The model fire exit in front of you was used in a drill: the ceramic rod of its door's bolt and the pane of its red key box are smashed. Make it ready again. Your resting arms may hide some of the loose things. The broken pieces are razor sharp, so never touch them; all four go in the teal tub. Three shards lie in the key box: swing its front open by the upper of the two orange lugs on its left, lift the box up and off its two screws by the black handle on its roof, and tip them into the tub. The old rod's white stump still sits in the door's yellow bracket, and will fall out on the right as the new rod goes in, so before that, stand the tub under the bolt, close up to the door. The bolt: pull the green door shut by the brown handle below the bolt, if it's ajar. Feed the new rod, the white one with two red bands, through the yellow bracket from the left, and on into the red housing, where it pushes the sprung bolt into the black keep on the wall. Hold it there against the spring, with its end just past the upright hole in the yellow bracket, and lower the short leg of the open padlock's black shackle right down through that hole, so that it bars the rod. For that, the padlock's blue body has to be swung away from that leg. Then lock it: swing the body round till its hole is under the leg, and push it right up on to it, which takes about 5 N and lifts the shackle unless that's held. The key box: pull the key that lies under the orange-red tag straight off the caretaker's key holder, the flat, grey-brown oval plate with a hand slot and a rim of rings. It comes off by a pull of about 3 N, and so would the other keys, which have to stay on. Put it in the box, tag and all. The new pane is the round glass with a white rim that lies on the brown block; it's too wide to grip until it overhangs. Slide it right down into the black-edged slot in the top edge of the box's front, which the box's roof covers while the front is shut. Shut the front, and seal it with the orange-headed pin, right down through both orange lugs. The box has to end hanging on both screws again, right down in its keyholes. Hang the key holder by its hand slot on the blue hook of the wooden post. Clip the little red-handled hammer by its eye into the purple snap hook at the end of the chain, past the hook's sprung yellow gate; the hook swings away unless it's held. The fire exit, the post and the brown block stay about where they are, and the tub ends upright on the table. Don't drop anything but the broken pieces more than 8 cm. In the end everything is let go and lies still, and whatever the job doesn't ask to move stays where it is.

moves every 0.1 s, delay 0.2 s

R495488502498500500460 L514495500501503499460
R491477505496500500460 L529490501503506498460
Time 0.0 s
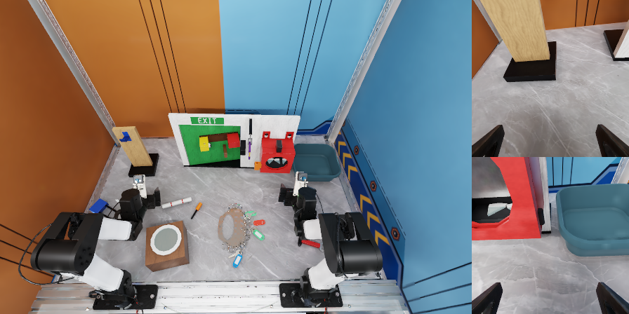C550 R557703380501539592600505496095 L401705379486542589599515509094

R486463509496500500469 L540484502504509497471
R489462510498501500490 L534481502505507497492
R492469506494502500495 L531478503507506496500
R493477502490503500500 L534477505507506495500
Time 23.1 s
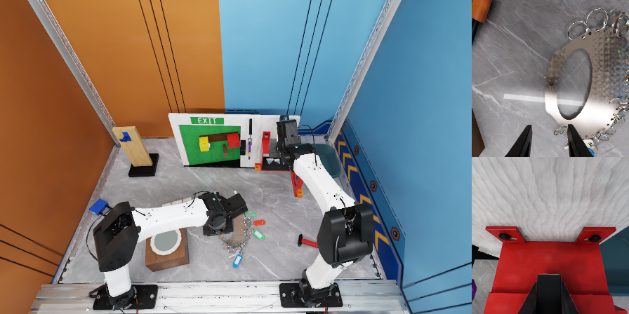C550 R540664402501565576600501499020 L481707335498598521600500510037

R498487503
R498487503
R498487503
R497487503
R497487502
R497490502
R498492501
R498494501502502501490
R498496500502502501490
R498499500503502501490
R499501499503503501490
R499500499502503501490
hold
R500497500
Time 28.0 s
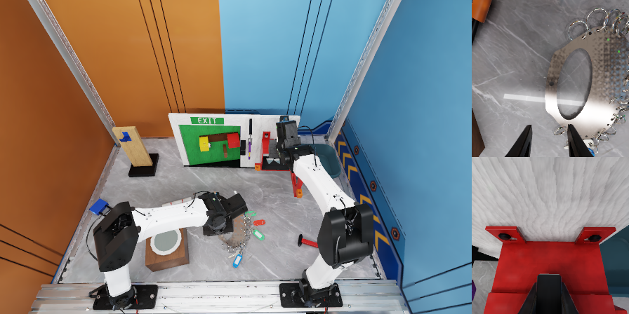C550 R540664402501565576600500498020 L481708335498598521600500510037

R497487502
R497487502
R497487502
R497487502
R497487502
R497487502
R497487501
R497487502
R497487502
R497487502
R497489501
R498491501
R498493500
R498496500
R498498500
R498500499
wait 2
R500497501
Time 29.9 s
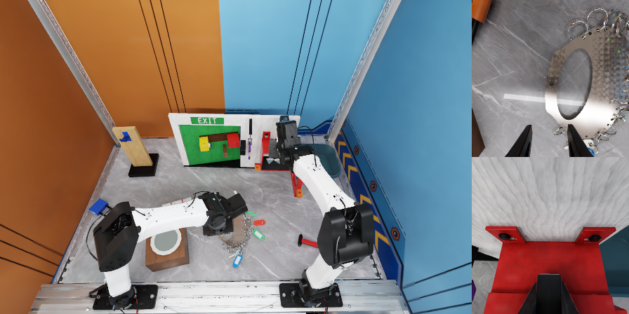C550 R540665402501564577600501498020 L481708335498598521600500510037

R501495503
R501494504
R501492506
R500489504
R498487503
R498488503
R499488503
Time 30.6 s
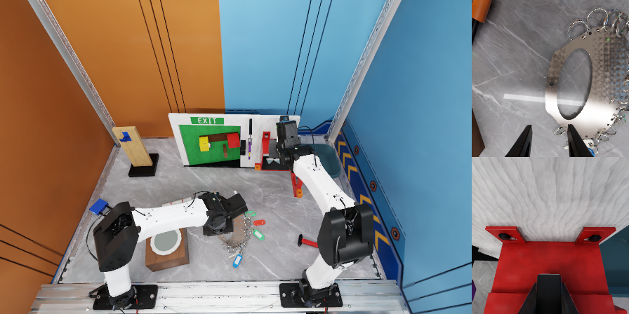C550 R540664402501565576600500498020 L481708335498598521600500510037

R499488503
R498488503
R499488503
R499488503
R499488503
R499488503
R499488503
R499488503
R499488503
R499488503
R499488503
R498490502
R498492502
R498495501502502501490
R498497500
R499499500502502501490
R500500499502502501490
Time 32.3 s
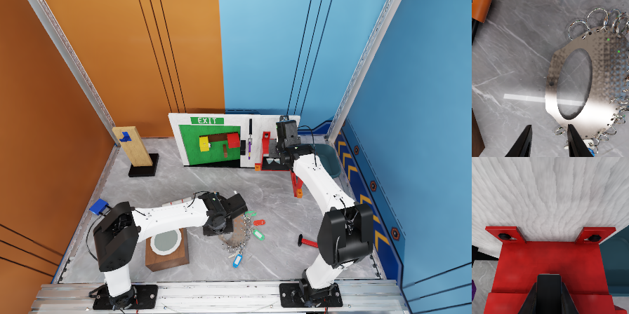C550 R540664402501564576600501498020 L481708335498598521600500510037

hold
hold
R500498499
R500496499
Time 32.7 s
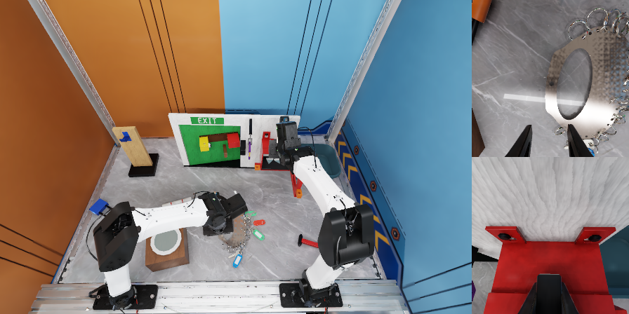C550 R540665402501563577600501498020 L481708335498598521600500510037

R500494499
R500492499
R500490499
R500488499
R500486499
R500484499
R500484499
R500485499
R500485500
R500485500
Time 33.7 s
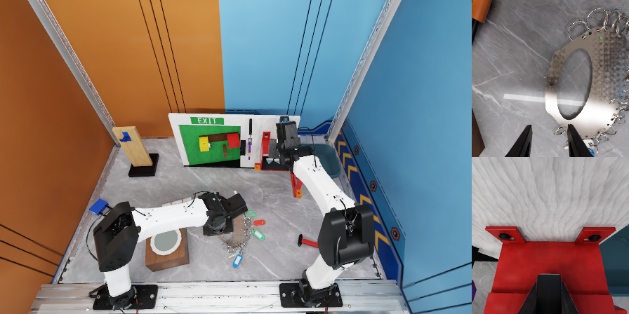C550 R540665401501564577600501498020 L481708335498598521600500510037

R500485500
R501485500
R500485500
R500485500
R500485500
R500485500
R500485500
R500485500
R500485500
R502483501
R503481501
R503479502
R501478502
R501477502
R501475503503501501490
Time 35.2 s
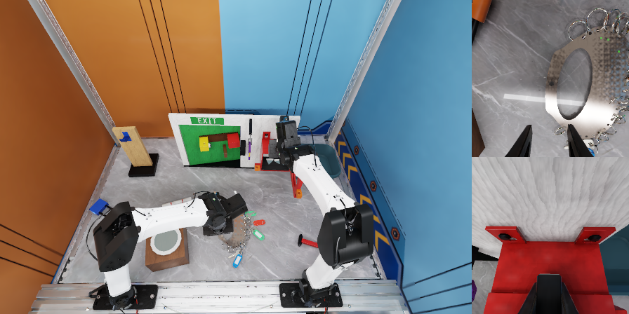C550 R540664401501565576600501497020 L481708335498598521600500510037

R501475503503501501490
R501476503504501501490
R501476503504501501490
R501476503504501501490
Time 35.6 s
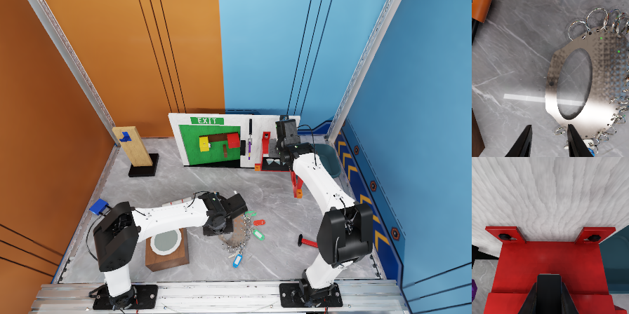C550 R540664401502566575600500497020 L481708335498598521600500510037

R501476503504501501490
R501476503504501501490
R501476503505501501490
R501476503505501501490
R501476503504501501490
R501476503504501501490
R501476503505501501490
R501476503505501501490
R501476503505501501490
R500500500500500500490
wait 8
R499494503504500501490
R498488506508501501490
R498481507510501502490
R498474509511501502490
R500469510511501502490
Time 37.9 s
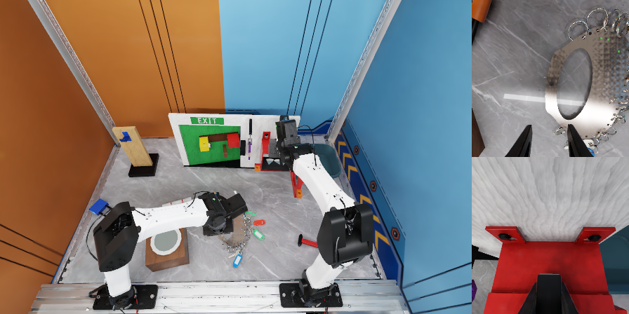C550 R540664401501565576600501497020 L481708335498598521600500510037

R500465510512501502490
R499463510512501502490
R498461510512501502490
R499462509511501502490
R500462509511501502490
R500465508510501502490
R499469507508501501490
R498469507508501501490
R499472506507501501490
R500475506506501501490
R500476505506501501490
R500476505506501501490
R500476505506501501490
R500476505506501501490
R500476505506501501490
R500476505506501501490
R500476505506501501490
R500476505506501501490
R499476505506501501490
R499476505506501501490
R500476505506501501490
R500476505506501501490
R500476505506501501490
R500476505506501501490
R500500500500500500490
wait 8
R499493504502500500490
R499486507504500501490
R498478509506500501490
R498470512508500502490
R497468512508500502490
R498465512509500502490
R497466512509500502490
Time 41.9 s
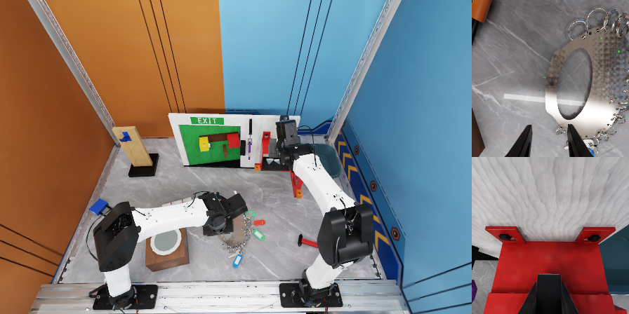C550 R540663401502565576600501497020 L481708335498598521600500510037

R497469512509500502490
R496469512509500502490
R497469513509500502490
R497471513509500502490
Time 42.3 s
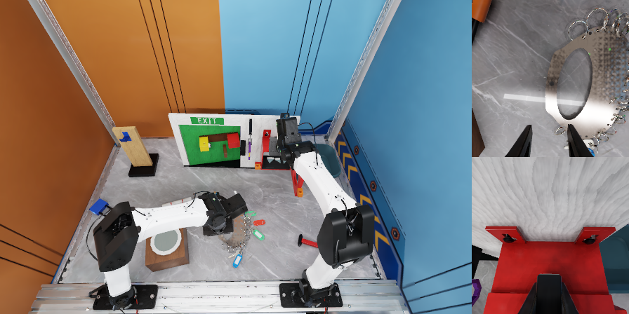C550 R540661401502566576600500497020 L481708335498598521600500510037

R497473513509500502490
R497476513509500502490
R498479513508500502490
R498482512508500502490
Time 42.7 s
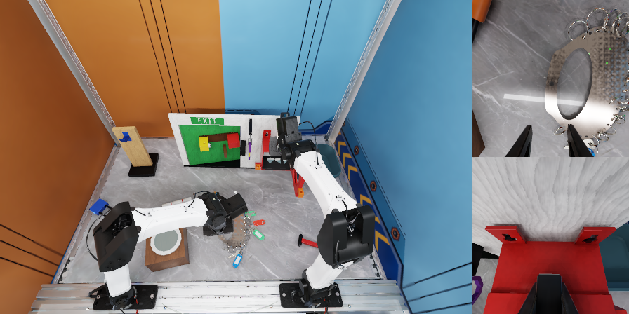C550 R540661400502566575600500498020 L481708335498598521600500510037

R497484511507500502490
R497487510506500501490
R497489510505500501490
R498489510505500501490
R498489510505500501490
R498488510506500501490
R498488510506500501490
R498488510506500501490
R498489510505500501490
R498489509505500501490
R498489509505500502490
R498489509505500502490
R498490509505500501490
R497490508505500501490
R498491508505500501490
R499491506504500501490
R500493505503500501490
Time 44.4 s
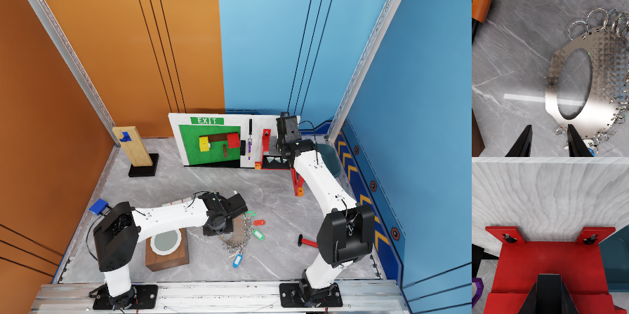C550 R539660401502565576600501497020 L481708335498598521600500510037

R499493504503500501490
R498493504503500501490
R498494504503500501490
R499494504503500501490
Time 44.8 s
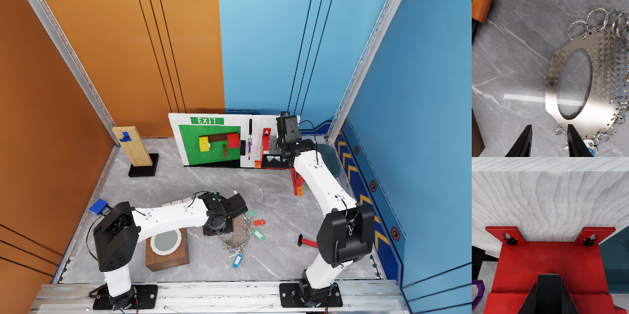C550 R539660402502565576600501497020 L481708335498598521600500510037

R499494504
R499494504
R498494504
R499494504
R499494504
R499494504
R499494504
R499494504
R499497503502500500490
R500499501501500500490
R500502500500500500490
R501505499498500500490
R500505499
R500504499
R500505499
R500505499
R500505499
R500505499
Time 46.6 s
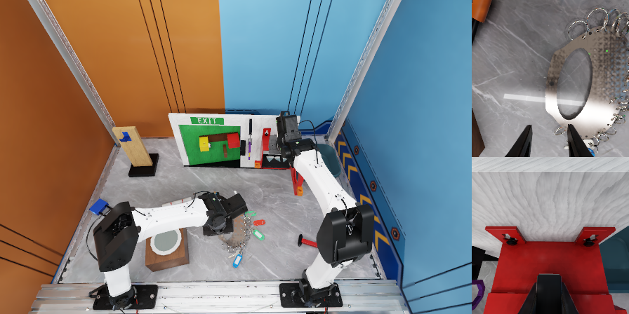C550 R539660402502566575600501497020 L481708335498598521600500510037

R500505499
R500505499
R500505499
R500505499
R499505499
R500505499
R500505499
R500506498
R500508497497500499490
R500510496497500499490
R501511495496500499490
R501511495496500499490
R502511495496500499490
R501511494496500499490
R501511492496500499490
R500510490496500499490
R501510488496500499490
R502510486496500499490
R502510484496500499490
R502510481496500499490
R501510478496500499490
R501510478496500499490
R502509478495500499490
R502509478494500499490
R502509478494500499490
R502509478494500499490
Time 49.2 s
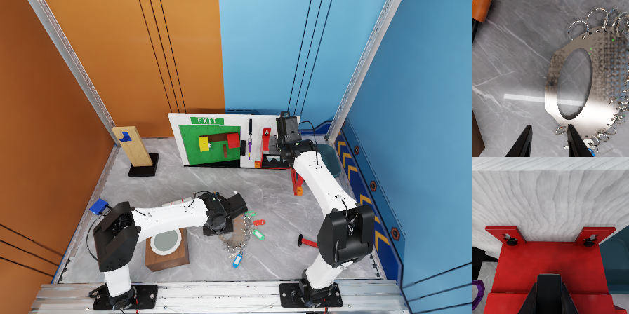C550 R539660401502565576600501497020 L481708335498598521600500510037

R502509478494500499490
R502509479494500499490
R502508479494500499490
R502508480493500498490
R502508480492500498490
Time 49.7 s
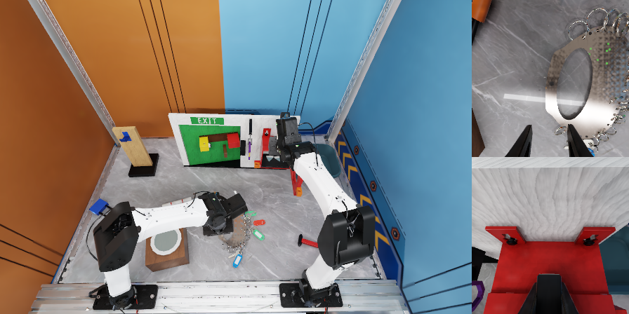C550 R539660401502563577600502496020 L481708335498598521600500510037

R502508480492499498490
R502508480492499498490
R502508480492499498490
R502508480492499498490
R502508480492499498490
R502508480492499498490
R502508480492499498490
R500500500500500500490
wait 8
R500502499
R501505498498500500490
R501507497
R501510496497500499490
R501509496
R501509496497500499490
